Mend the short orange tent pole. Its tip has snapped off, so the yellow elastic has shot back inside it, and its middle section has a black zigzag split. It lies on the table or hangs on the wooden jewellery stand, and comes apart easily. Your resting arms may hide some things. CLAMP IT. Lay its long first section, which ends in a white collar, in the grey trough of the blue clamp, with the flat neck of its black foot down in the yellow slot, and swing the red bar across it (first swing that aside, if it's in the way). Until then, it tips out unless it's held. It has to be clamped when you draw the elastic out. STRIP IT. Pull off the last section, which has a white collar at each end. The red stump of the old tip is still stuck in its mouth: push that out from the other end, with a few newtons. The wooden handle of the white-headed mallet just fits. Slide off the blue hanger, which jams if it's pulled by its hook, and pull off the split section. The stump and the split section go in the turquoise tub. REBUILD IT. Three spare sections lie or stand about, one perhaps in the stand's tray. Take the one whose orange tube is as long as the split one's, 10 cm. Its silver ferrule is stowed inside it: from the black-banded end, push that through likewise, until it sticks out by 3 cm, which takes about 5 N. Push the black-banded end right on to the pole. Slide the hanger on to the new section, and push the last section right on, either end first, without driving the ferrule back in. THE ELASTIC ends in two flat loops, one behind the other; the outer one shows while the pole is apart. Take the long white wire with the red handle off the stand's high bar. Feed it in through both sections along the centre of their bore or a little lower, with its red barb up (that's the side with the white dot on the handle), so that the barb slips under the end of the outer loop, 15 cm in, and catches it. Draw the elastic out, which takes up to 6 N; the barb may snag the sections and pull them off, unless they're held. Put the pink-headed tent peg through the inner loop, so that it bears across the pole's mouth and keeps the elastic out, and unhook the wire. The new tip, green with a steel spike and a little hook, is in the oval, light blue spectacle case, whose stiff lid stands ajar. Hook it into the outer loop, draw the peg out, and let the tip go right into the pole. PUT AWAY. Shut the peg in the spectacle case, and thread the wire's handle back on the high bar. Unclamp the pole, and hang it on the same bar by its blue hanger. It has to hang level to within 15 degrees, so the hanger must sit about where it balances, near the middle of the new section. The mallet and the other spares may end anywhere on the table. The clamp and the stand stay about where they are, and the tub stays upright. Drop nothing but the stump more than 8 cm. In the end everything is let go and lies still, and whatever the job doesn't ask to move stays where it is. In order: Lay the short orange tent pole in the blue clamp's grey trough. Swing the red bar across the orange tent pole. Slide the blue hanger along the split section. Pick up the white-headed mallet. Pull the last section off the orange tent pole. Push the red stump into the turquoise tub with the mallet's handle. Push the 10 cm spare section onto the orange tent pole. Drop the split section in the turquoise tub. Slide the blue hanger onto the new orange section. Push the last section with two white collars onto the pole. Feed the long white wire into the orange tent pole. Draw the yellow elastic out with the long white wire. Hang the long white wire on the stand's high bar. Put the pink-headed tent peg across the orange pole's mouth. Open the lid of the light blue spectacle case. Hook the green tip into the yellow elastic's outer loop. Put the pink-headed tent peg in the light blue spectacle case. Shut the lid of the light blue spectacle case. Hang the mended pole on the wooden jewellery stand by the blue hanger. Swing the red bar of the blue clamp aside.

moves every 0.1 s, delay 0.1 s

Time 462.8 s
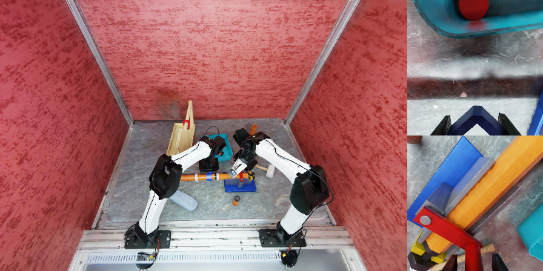C550 R552695355497600508427492568034 L509710356497600500600503501043

L500491501502501499460
L500491501501500499460
L500493501501500499460
L500494500
L501494500
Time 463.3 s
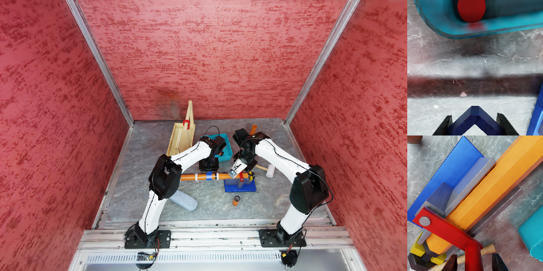C550 R552696355497600507427493568034 L509709356497600501600503500043

L501495500
L501495499
L501495499
L501496499
L501496499
L501496499
L501498499
L500500499
R500500500500499500486
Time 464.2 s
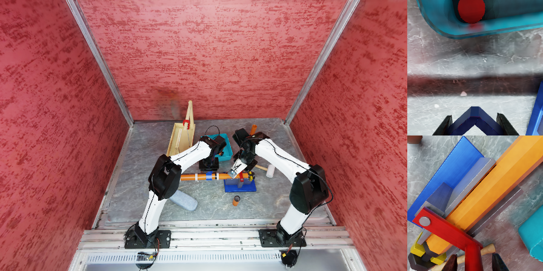C550 R552696355497600507427493568034 L509709356497600502600503500043

R500500500500499500486
R500500500500499500492 L500502499
L500503499
L500503498
L500503498
R509500498 L500503498
R517500496500500500500 L500503499
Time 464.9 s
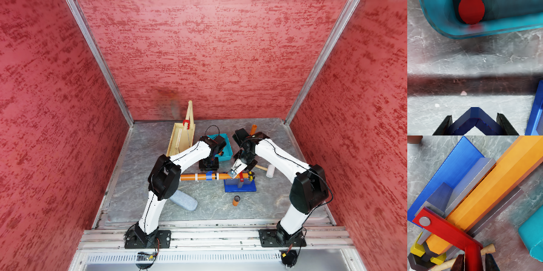C550 R552696355497600507426493567021 L509708356497600502600503500043

R523500493 L500503499
R526496492 L500503499
R529494485 L500503499
R530494478499501497500 L500503499
R527495473498500496500 L500503499
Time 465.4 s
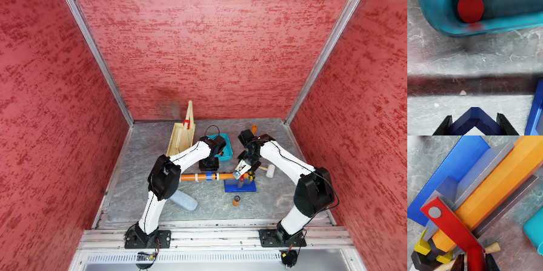C550 R558697354494599510427489567021 L509708356498600502600502500043

R523495470497500497500 L500503499
R518496474496500497500 L500503500
R514496477497500498500 L499504500
R510497481 L499504500
R509497481 L499504500
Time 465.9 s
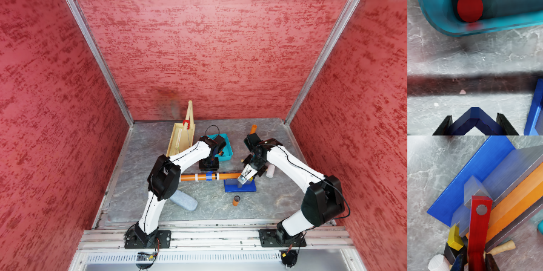C550 R563697347496600508426492567021 L509708356498600502600502500043

R507496485 L499503500
R507496487 L499503500
R507496487 L500503500
R507496485 L500503500
R507496484 L499503500
